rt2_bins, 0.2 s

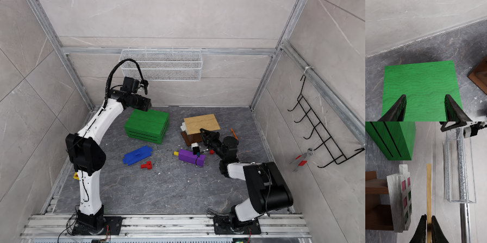R 387 -166 185, 82 57 -4, 4 2 100, 5. L 532 134 235, 61 -24 -75, -36 -93 0, 50. Camera -138 -54 877, 65 -1 -76, -1 -100 1

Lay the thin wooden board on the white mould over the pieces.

0 138 116 123 128 128 137 255 128 128 128 128 128 128 116
